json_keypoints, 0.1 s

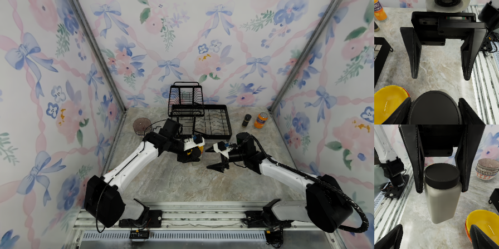R 224 -20 199, 0 96 -27, 100 0 -2, 83. L 232 38 232, 1 -80 -60, -100 -2 0, 53. Camera -119 83 882, 63 0 -78, 0 -100 0
{"right": {"points": [224.1, -135.1, 231.5, 172.2, -19.6, 199.6, 275.3, -19.9, 197.6]}, "left": {"points": [230.2, 134.7, 303.6, 194.9, 37.9, 232.0, 268.2, 39.1, 231.7]}}

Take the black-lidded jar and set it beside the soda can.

{"right": {"points": [224.3, -134.6, 232.2, 172.3, -18.8, 199.9, 276.9, -19.6, 198.3]}, "left": {"points": [229.4, 134.2, 305.0, 212.5, 36.9, 235.0, 244.7, 36.9, 234.6]}}
